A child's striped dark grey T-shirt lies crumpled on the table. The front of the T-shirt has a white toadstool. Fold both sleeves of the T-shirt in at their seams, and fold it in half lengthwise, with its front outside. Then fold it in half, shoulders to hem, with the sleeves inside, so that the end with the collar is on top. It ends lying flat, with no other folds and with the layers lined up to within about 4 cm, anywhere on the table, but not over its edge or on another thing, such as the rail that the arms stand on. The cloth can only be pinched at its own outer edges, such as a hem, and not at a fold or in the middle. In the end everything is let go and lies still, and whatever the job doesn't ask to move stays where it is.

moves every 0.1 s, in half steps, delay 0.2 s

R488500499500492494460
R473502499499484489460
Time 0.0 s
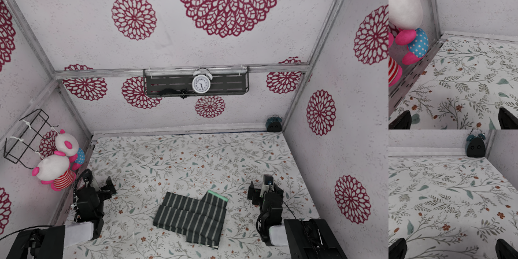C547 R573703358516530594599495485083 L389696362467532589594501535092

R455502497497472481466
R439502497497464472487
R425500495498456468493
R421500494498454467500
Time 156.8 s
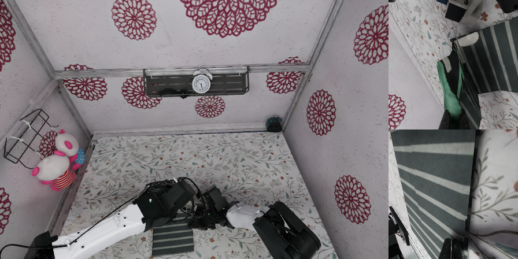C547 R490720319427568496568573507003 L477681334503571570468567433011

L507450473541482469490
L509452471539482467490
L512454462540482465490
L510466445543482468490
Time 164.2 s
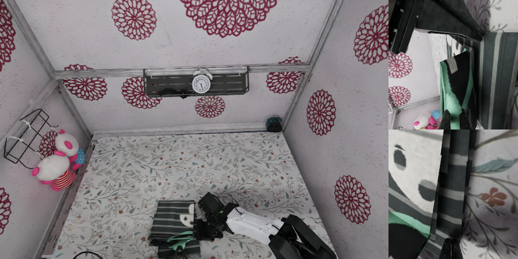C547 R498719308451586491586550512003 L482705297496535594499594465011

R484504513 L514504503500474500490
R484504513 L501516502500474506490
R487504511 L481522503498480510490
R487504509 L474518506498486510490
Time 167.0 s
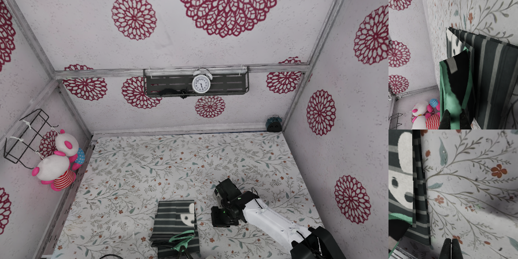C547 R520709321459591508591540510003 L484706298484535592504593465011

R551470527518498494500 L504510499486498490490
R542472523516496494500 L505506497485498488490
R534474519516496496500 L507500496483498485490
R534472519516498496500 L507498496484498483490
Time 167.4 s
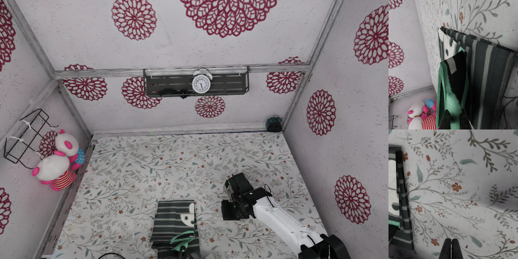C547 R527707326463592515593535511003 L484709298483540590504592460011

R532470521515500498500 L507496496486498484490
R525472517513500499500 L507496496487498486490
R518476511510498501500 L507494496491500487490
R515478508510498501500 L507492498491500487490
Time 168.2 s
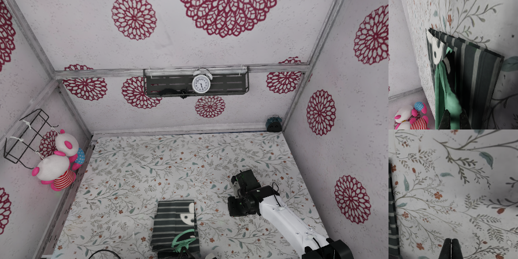C547 R535705331468592522595530512003 L485712297484549585509587452011

R509476506508498502500 L507488498495500488490
R503478503508498502500 L507486498497500489490
R501478502507498504500 L505486497497500489490
R500480500507498504500 L504484499496500491490
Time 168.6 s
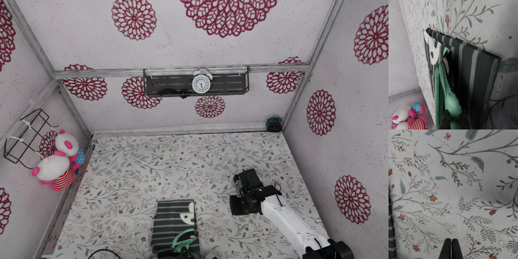C547 R536705332469592523595529512003 L485712297484550585509586450011

R500480500505498503500 L504486499498500491490
R500484500505498503500 L504492499
R500490500
R498496500
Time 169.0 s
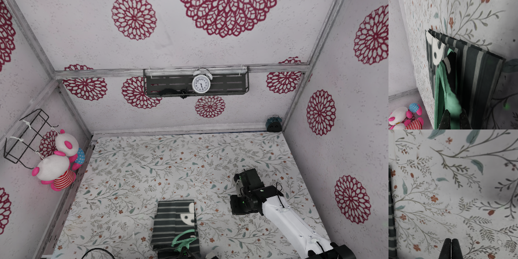C547 R536703332468591526595529513003 L486710297486552584513585449011

R497498497
R496498499
hold
hold
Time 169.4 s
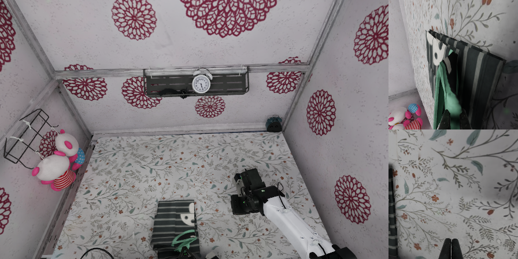C547 R536703332467591525594530514003 L486710297486552584514585449011

hold
hold
L499500498500500500530
L499498496500500500530
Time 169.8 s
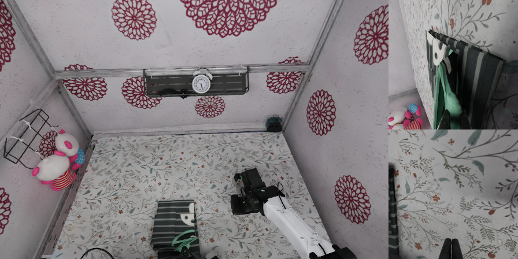C547 R536702332467591525594530514003 L486710297486552584514585449014

L505480466500500500523
L508462436
L511428431490500499500
L506406444480498499500
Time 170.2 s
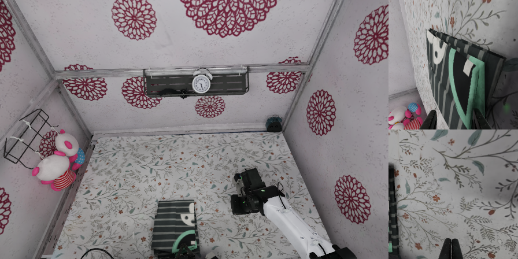C547 R536702332467591525594530514003 L487707292488553584514585449040

L490400475472494503500
L481394493468492502500
L482414499472496503500
L482440499477500509500
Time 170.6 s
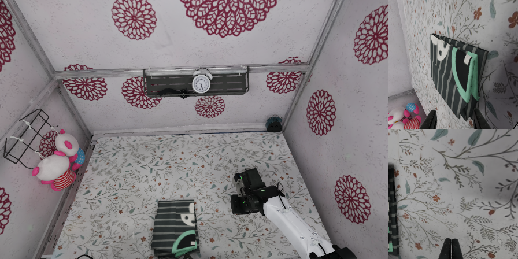C547 R536702332467591525594530514003 L490694286490562578518578440040

L484470498485502511500
L490486498489502510500
L494490499494500507500
L498488500
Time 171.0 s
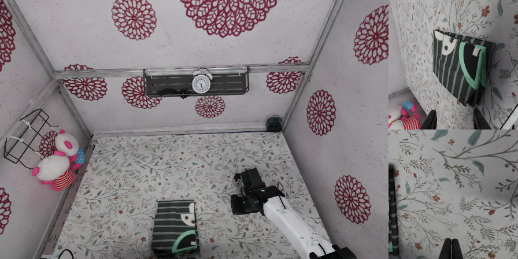C547 R536702332467591525594530514003 L488688286488568572516573434040

L500488502
L501490502
L501492502
L500496502
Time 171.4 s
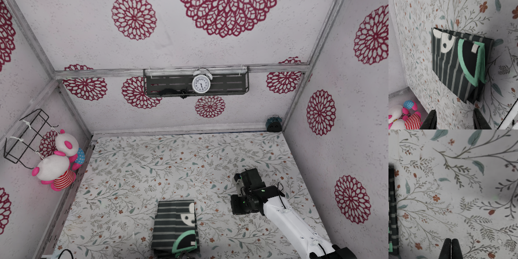C547 R536702332467591525594530514003 L488687286488569572516573433040

hold
hold
hold
hold
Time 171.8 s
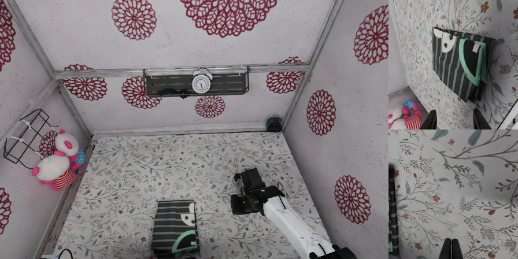C547 R536702332467591525594530514003 L488687286487569571516572433040

hold
hold
hold
hold
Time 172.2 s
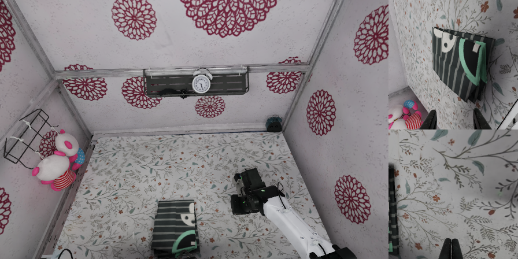C547 R536702332467591525594530514003 L488687286487569571516572433040

hold
hold
hold
hold
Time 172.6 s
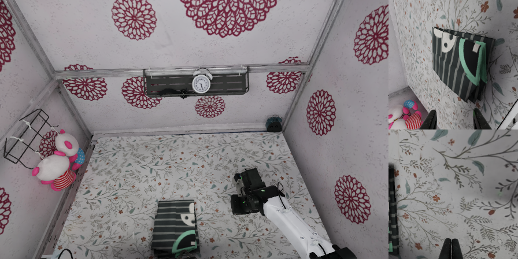C547 R536702332467591525594530514003 L488687286487569571516572433040

hold
hold
hold
hold
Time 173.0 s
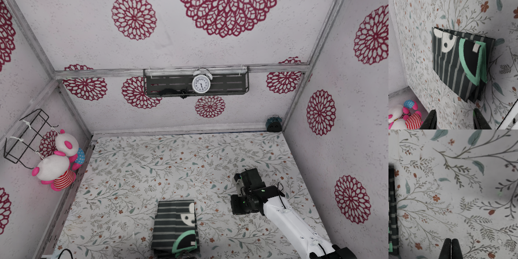C547 R536702332467591525594530514003 L488687286487569571516572433040

done
